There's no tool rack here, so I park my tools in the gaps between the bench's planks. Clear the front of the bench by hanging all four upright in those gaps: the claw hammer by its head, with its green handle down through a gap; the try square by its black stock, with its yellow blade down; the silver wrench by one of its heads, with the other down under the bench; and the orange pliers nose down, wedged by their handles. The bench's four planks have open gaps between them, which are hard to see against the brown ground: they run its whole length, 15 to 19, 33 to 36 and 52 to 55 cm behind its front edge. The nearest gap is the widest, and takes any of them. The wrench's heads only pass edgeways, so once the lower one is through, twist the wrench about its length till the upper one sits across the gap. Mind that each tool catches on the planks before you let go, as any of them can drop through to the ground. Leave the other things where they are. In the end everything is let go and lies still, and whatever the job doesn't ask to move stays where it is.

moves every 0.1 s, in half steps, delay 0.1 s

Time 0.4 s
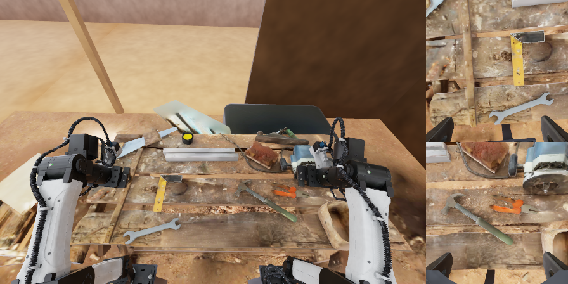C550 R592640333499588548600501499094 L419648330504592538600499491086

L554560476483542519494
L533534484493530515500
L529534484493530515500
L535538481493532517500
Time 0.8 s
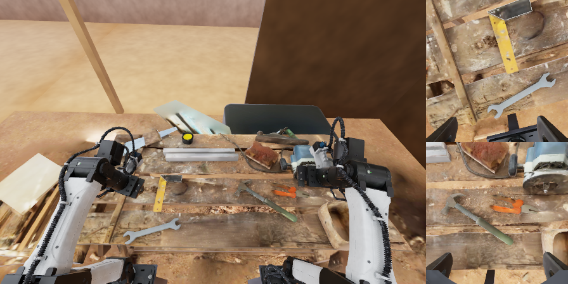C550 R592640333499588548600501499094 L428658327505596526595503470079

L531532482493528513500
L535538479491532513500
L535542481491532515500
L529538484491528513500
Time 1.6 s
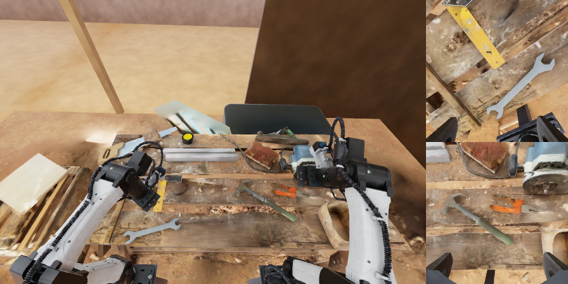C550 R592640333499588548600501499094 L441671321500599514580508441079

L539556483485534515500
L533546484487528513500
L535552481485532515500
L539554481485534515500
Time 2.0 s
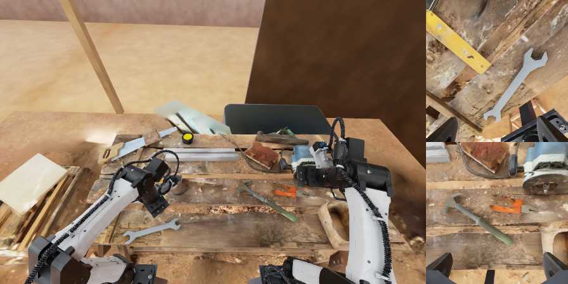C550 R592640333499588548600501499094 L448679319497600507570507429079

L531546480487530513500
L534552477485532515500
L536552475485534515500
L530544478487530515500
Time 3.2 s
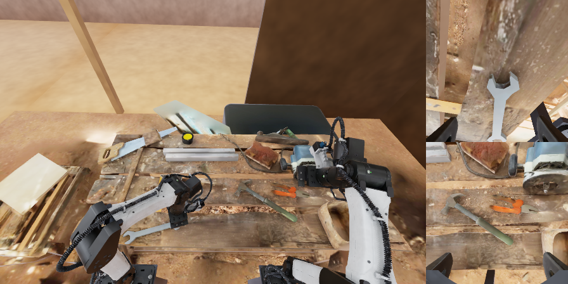C550 R592640333499588548600501499094 L466699313484599496533502406079

L491522485493508509500
L487524485495506508500
L485526483493506509500
L485524485495506508500
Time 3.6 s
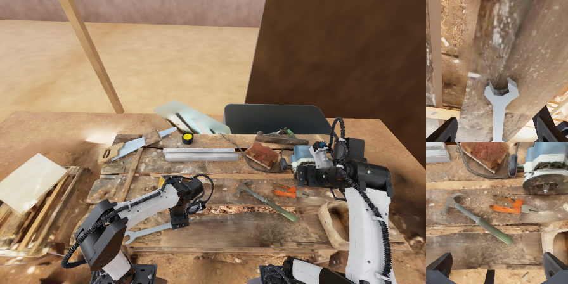C550 R592640333499588548600501499094 L467702313483598496531501405079

L487522485495506508500
L487518485495506508500
L487512487493506509500
L487508487493504509500
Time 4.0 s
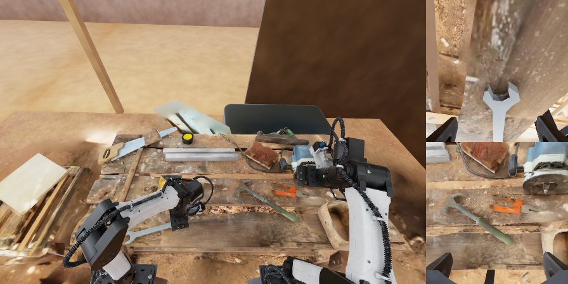C550 R592640333499588548600501499094 L466704313483598496530501405079

L487506485493504509500
L487506485493504509500
L487506485493504509500
L487504485495504508500
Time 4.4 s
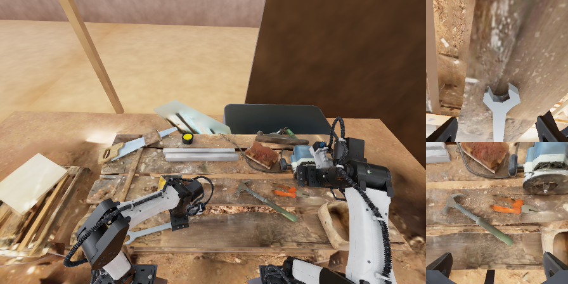C550 R592640333499588548600501499094 L466705313483598496530501404079

L487502487494502506500
L489500489494502506500
L489498491496500504500
L491498493
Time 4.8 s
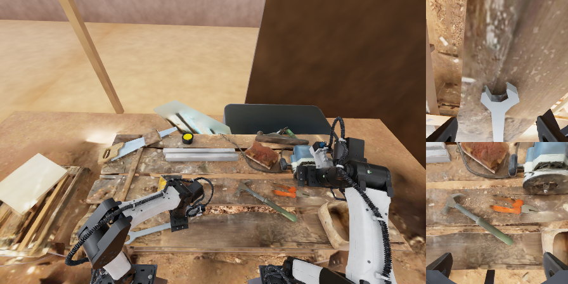C550 R592640333499588548600501499094 L466705312480598495528500404079

L496498494
hold
hold
hold
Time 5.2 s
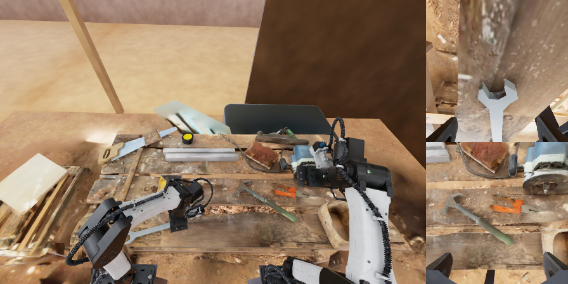C550 R592640333499588548600501499094 L465705311479598493528500404079

hold
L500520500
L496540498
L498552500
L505552510506500496500
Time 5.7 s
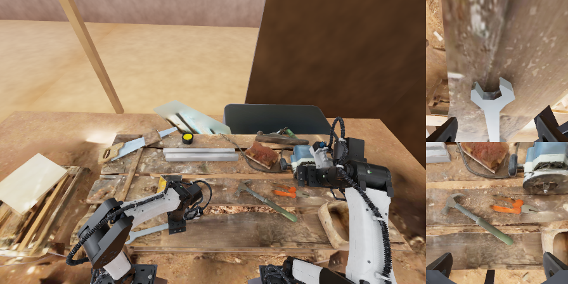C550 R592640333500588548600501499094 L462708309477597491528498404079

L511544517508500493500
L514536521510500493500
L514528521510500493500
L511524519508500493500
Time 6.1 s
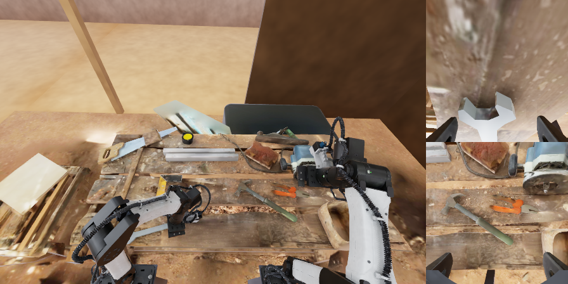C550 R592640333500588548600501499094 L461714308476597491528498404079

L511518517506500494500
L511514517506500494500
L511514517506500494500
L511514517506500494500
L511514517506500494500
L511514517506500494500
L511514515506500494500
L511512513504500496500
L511512513504500496460
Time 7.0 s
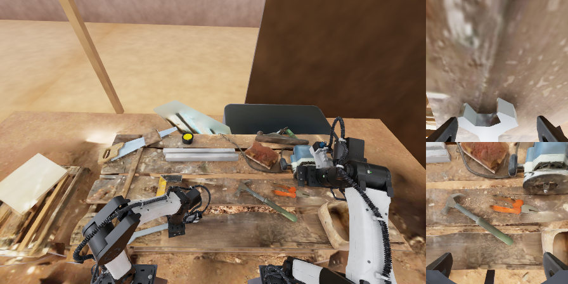C550 R592640333500588548600501499094 L461715308476597492528499404079

L511512513504500496460
L511512509504500494460
L511512509504500494460
L511486509504500494460
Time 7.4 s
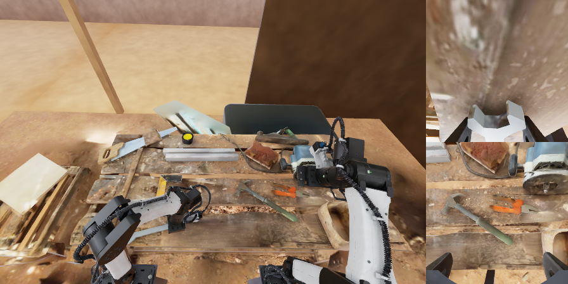C550 R592640333500588548600501499094 L462715309476597493527500404050

L511462507502500496460
L517432511506498494490
L523404512510496493490
L535386515523490490490
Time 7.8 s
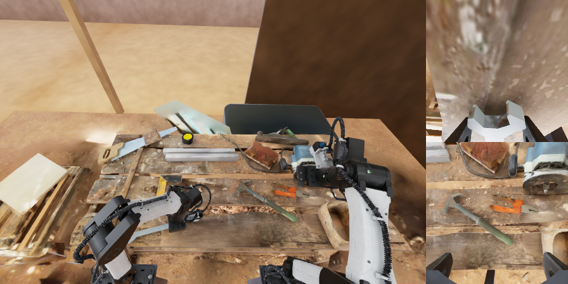C550 R592640333500588548600501499094 L463713310478597494527501404050

L539382511533486490490
L541388511541484489490
L540396521545480489490
L540396531549478486490
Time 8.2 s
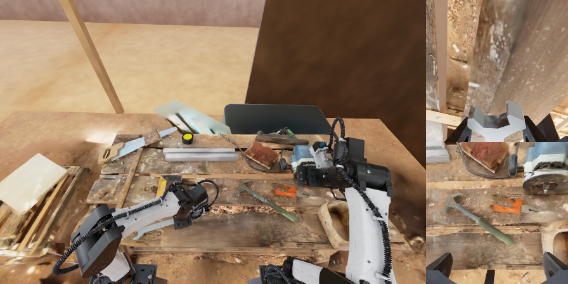C550 R592640333500588548600501499094 L472701312486599508530512405050

L545394539555478482490
L549390545556478476490
L554386550560480472490
L560380556562478465490
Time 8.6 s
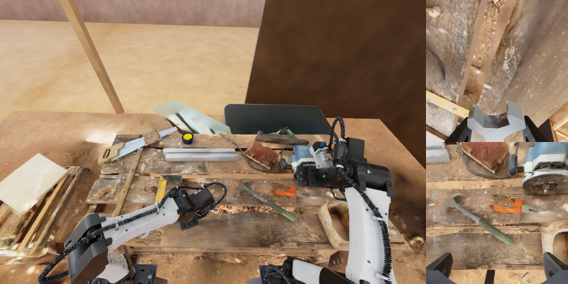C550 R592640333500588548600501499094 L479692314490596527536528411050

L566376557565480461490
L568370557565480457490
L568366557565478455490
L571360559565478451490
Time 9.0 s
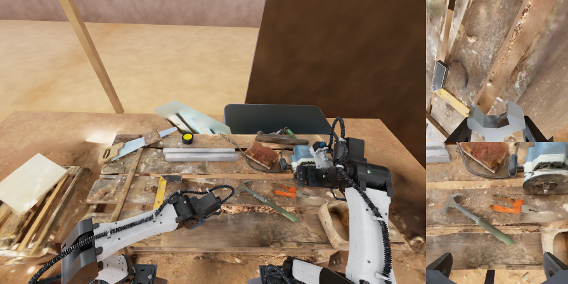C550 R592640333500588548600501499094 L487684318497589546544542421050

L570356557566476449490
L552374548555480456490
L552370546555480454490
L554364546556478450490
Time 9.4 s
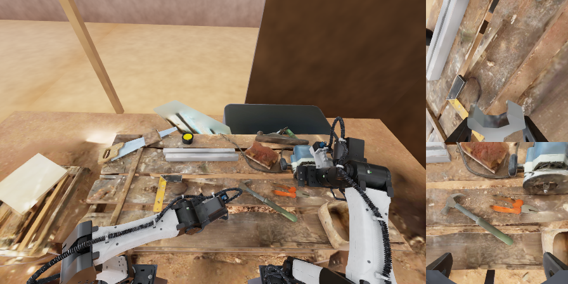C550 R592640333500588548600501499094 L495677322504578563553551433050

L562358546562476445490
L565356545564474441490
L562366546562472441490
L551382544556470444490
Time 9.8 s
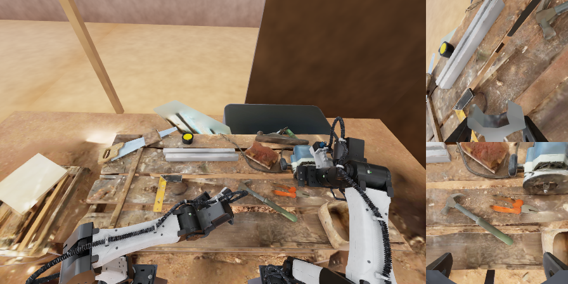C550 R592640333500588548600501499094 L502669325511563577564555446050

L543398539550472450490
L530412530539476459490
L524422526537478461490
L520430523535478463490
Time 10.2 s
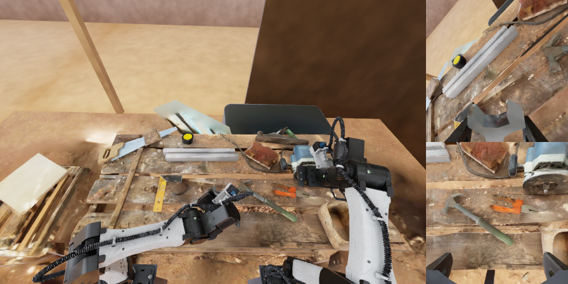C550 R592640333500588548600501499094 L508664328512549586574553459050

L522436522535476463490
L519438519532478466490
L517440517531478464490
L513442515533478463490
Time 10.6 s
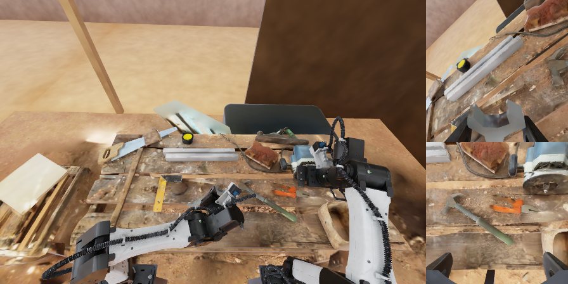C550 R592640333500588548600501499094 L511663330510541590579552467050

L509442513530480466490
L507440512526482470490
L503436510522484470490
L501436510520486472490
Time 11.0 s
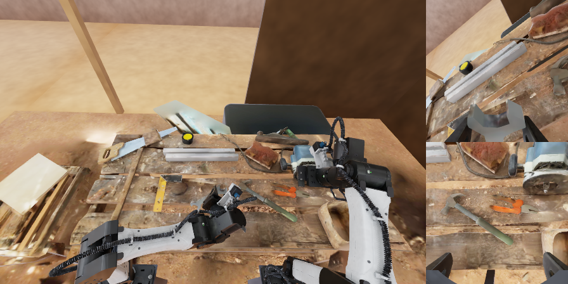C550 R592640333500588548600501499094 L512664330509535593582550473050

L501438508518488475490
L500442506516488477490
L500448506514490479490
L500456504511492483490
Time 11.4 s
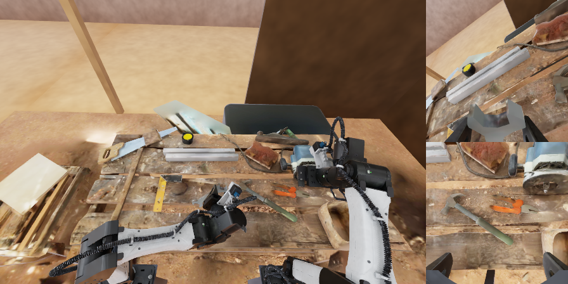C550 R592640333500588548600501499094 L512662331507531595585548478050

L502462504507496485490
L502470502503498490490
L504474502501500492490
L502480500502500494490
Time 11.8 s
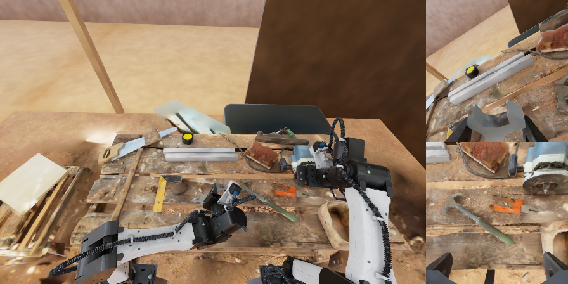C550 R592640333500588548600501499094 L512659331506527596588544482050

L500488500
L498494498
L498494498
L498496498
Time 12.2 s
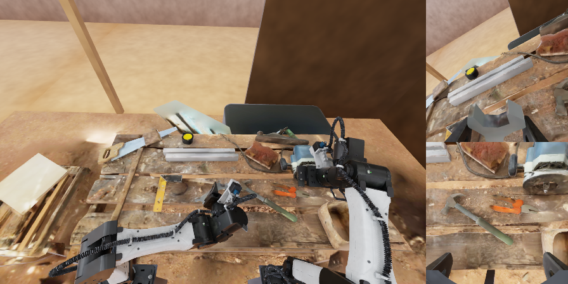C550 R592640333500588548600501499094 L512657332506526596589543483050

hold
hold
hold
L500504500
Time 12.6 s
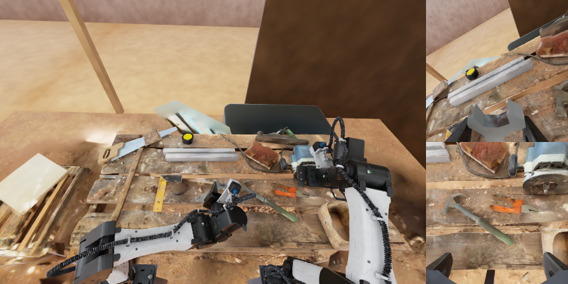C550 R592640333500588548600501499094 L512656332506526596589542483050

L502504500
L500504500
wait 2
R490520505496490498488 L488522497496496496490
R483540509492480497488 L475540492491492493490
R473566514488470495482 L475540492492492495490
R463576521487460493488 L477536494494494498490
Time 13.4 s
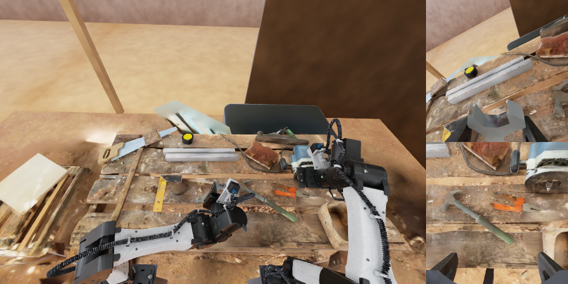C550 R591644333498590544600501503080 L511657331505527596591538484050

R470560522492464495494 L481530493496496504490
R470560524494464494488 L486526495496498506490
R468564526496462494488 L486524495496498506490
R466564523494464496494 L486522497498498506490
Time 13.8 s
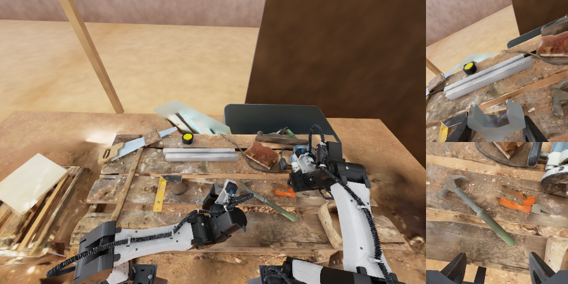C550 R587655334494593537598498519063 L511659331505528596592536485050

R466568523494462496500 L488520497498500506490
R464572525494460498500 L492512499
R463568521494462498500
R460572523492460499500
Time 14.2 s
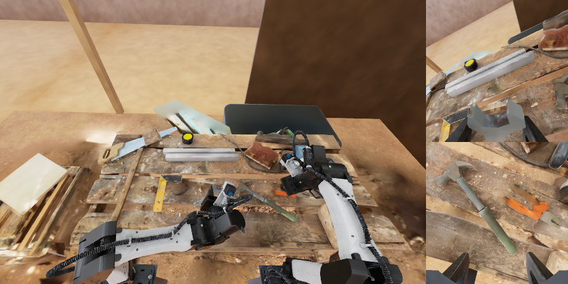C550 R582666336491595530593497536060 L509662330504529595591538485050

R458572523494458498500
R461568519494462500500
R459572519492460501500 L496512500
R457574519492458501500 L490524501
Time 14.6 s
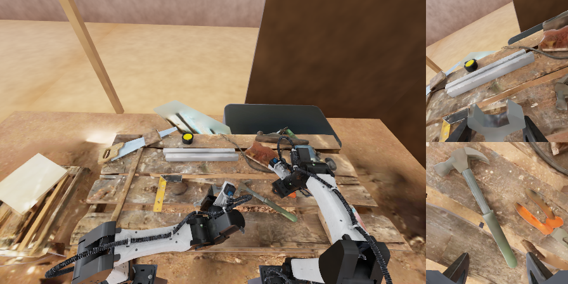C550 R578678339489597523585497552060 L509661330504529596591538485050

R459568517492462501500 L490526501
R459574513490460501500 L490528503
R457576513492458501500 L492526505
R463566509492464501500 L494520506502500494490
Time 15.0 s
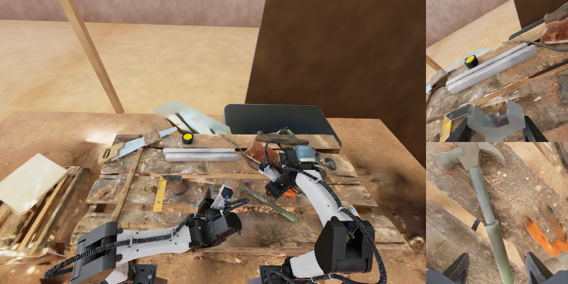C550 R573688342488598516574498567060 L506667329503530595590540484050

R462568505490464501500 L492526507
R464566507492464501500 L490532507502500494490
R468570502492472503500 L482550505
R474570498492480503500 L477560508
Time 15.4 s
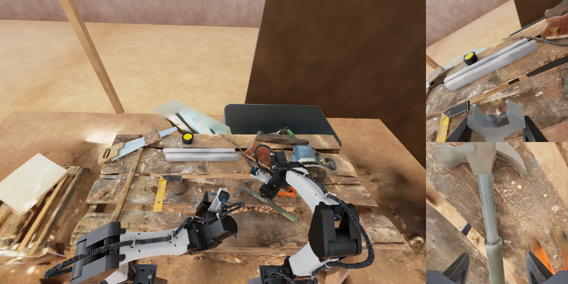C550 R568698344487599510562500578060 L504672329503530595590540484050

R482548495496488502500 L475564510499506492490
R486526497498492504500 L475566512495514492490
R488512495498494504500 L483552511489528489490
R489510491496496504500 L495530510485540485490
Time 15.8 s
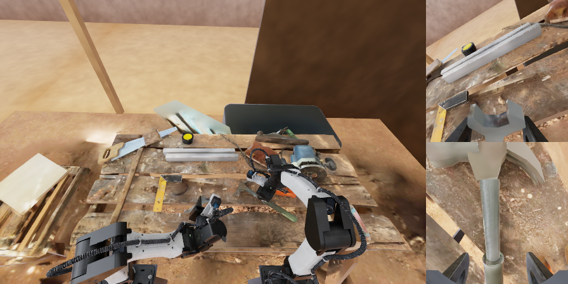C550 R567705344487599509558500581060 L496685328505532595589542481050

R491510487494496504500 L507512510484550479490
R491512485492496503500 L517508507484554479490
R491510487492496503500 L522516504483560481490
R491508491494498502500 L526520500483562483490
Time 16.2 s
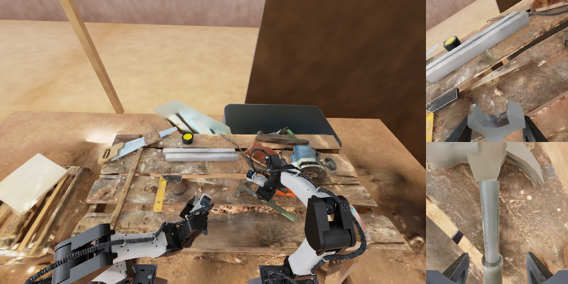C550 R566705344487599510558500582060 L490690330522541589586535463050

R493506492 L528518496483566483490
R498502494 L532512494485568481490
R500502494 L533506492486568477490
R500502496 L537502489488570475490
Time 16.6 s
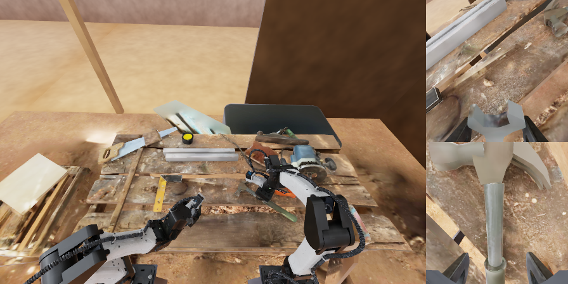C550 R565706344486599508557501582060 L486697331540552576576527441050

R500500496 L539500485490572475490
L539498485492574475490
L539500483492576475490
L535510479490576477490
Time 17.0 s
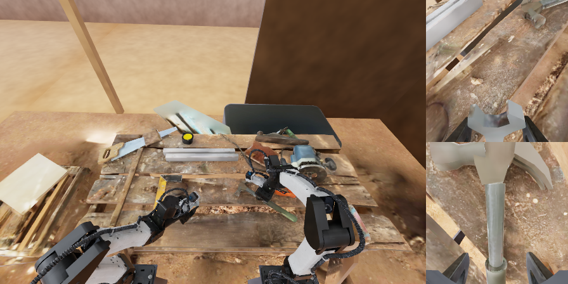C550 R565706344486599508557501582060 L484701332558556559562516423050

L537508479490578475490
L537498481492578473490
L537492485494576472490
L533494482492572473490
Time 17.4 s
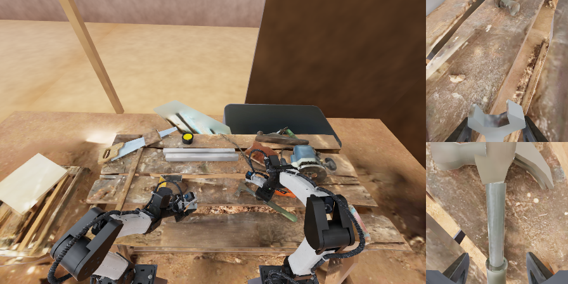C550 R565706344486599508557502582060 L484707332573557538541507409050

L526502474490566475490
L520508468488558477490
L514510469490546479490
L512510471490534479490
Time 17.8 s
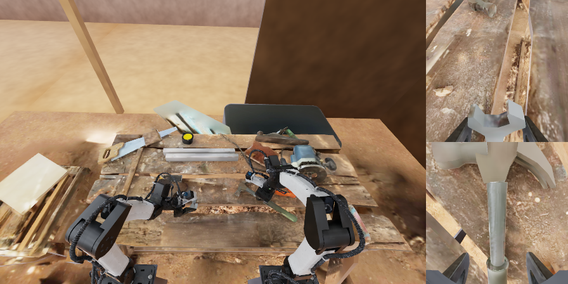C550 R565706343486599507557502582060 L485710332581556519520504402050

L512510473490528479490
L514504477490522479490
L513500481490520479490
L513498485490516477490
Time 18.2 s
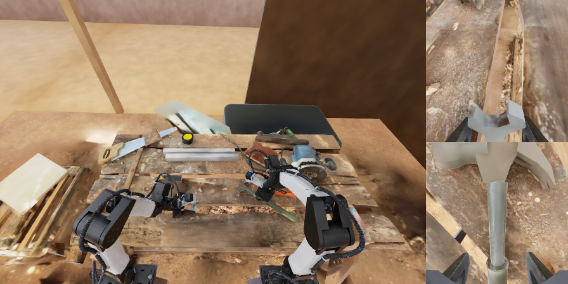C550 R565706343486599507557502582060 L484714330582556513514503401050

L511500485490516477490
L511502487490514479490
L511506487491514481490
L509504487491514483490
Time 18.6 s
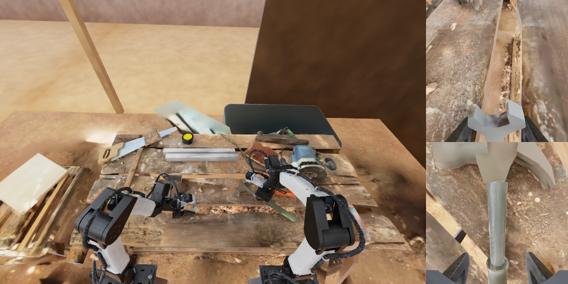C550 R565706343486599507557502582060 L484714330583554512512502401050

L509504487491512485490
L507506485491510485490
L507506485491510485490
L507506485491510485490
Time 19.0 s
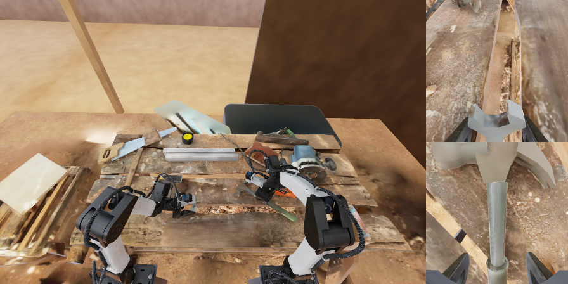C550 R565706343486599507557502582060 L485714330584552511511503401050

L507504485491510489490
L505504486491508493490
L503504486494506496490
L501504486494504498490
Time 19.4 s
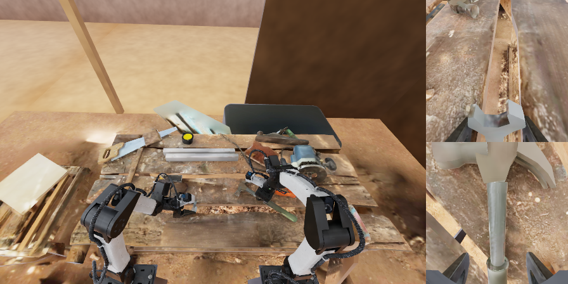C550 R565706343486599507557502582060 L485714330587548508508501400050

L501504486494502498490
L501504488494502498490
L499504488494502500490
L499504490
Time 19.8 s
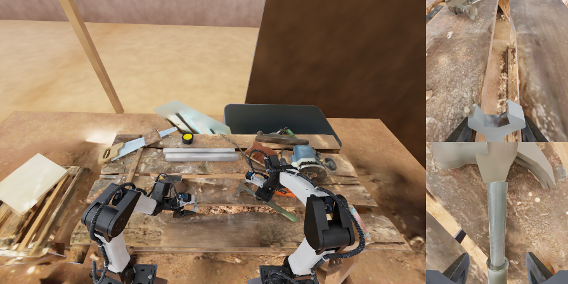C550 R565706343486599507557502582060 L486714330588548507507501400050

L499504490
L499504492
L499502492
L497502492
L498502494
L498502494
L499502492
L499502492
L498502494
L498502494
L498502494
R496514502508500495500 L500502496496500500531
R490530505514498493500 L500500500496500500531
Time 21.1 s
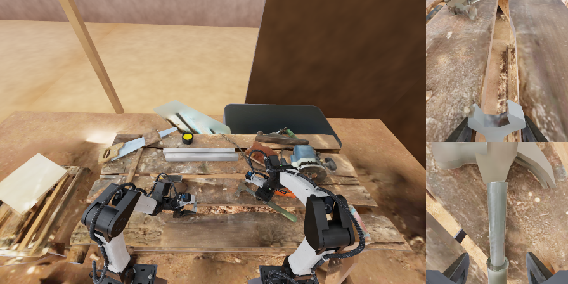C550 R565706343486599507557502582060 L486714330588548506507500400052

R490546505513498491500 L500500500498500500526
R495554510514500493500 L497502514502494504500
R501544520514502495500 L483486515502494504500
R504538522510504495500 L467470514502494504500
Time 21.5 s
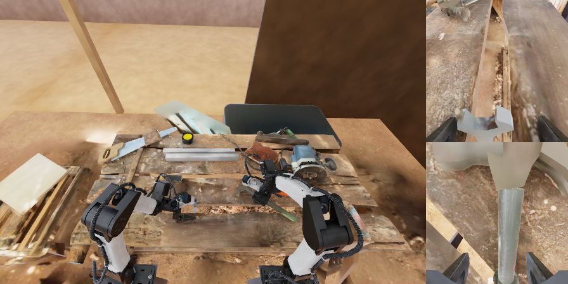C550 R563712342488599509555499583060 L486714328589546502504498400080

R505530516508502495500 L449450516504494504500
R505524510506502498500 L439432520510494501500
R506518506506502498500 L460438523514498499500
R506516502 L470436522512494499492
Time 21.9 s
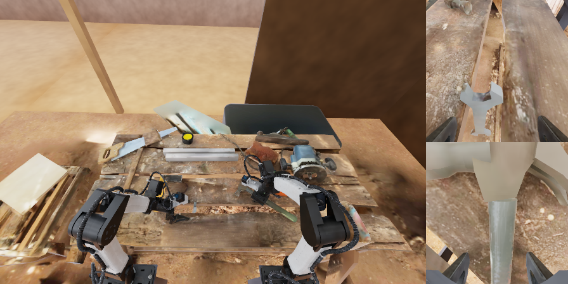C550 R562714344488599512556497583060 L478710326587549502508491401080

R506516500 L471438516504490502493
R506514500 L473438514496476506488
R506514498 L477442514493466511492
R506512500 L483454511485458513488
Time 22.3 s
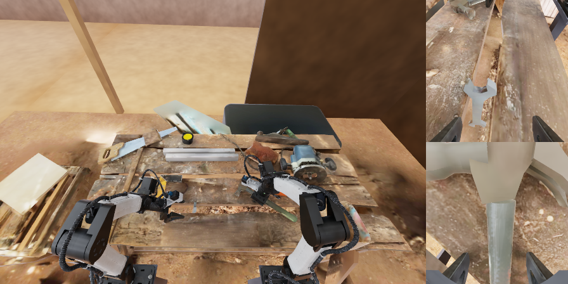C550 R562715345488598513556496583060 L473702324587550504512487402068

R506510500 L480470505477452516492
R504510500 L479476510475448516500
R504510498 L481474511475446516500
R504510500500500498460 L481472513477446516500
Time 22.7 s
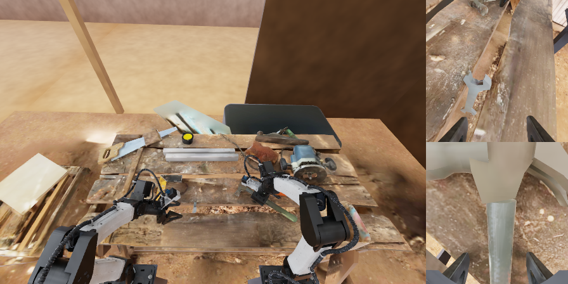C550 R562715345488598513556496583059 L471697320582556512532474409059

R504510500500500498460 L481472515477444516500
R506510500502500496462 L479472514479442516500
R506508498500500498481 L477472512479440514500
R504508498500500498481 L475470512479440514500
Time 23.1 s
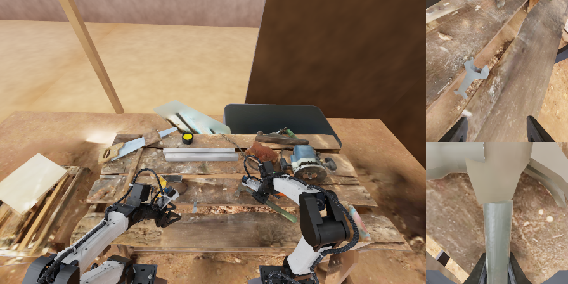C550 R563715345488598513556496582020 L469693316574565519552463423059

R504508498500500498481 L473468512479440514500
R504484496 L473466514481438513500
R504460496 L473454518485438513500
R504432496 L476444526491438511500
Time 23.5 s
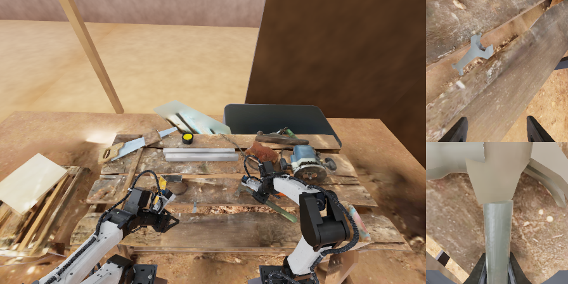C550 R563715345488598513556496582020 L465693309563574521571455445059

R504402498 L478440528493438511500
R504402502 L482450533501450508500
R491382511510496503490 L482450533501450508500
R477364518517494509490 L480446534501448508500
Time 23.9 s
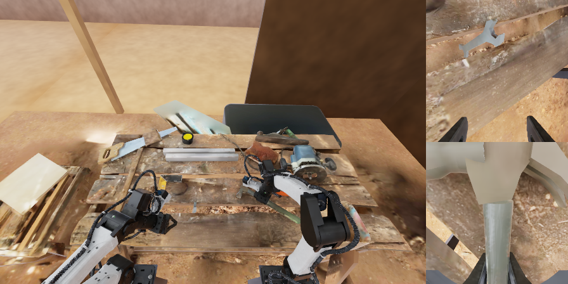C550 R564712341492600506557500582020 L463690305553582522583455468059

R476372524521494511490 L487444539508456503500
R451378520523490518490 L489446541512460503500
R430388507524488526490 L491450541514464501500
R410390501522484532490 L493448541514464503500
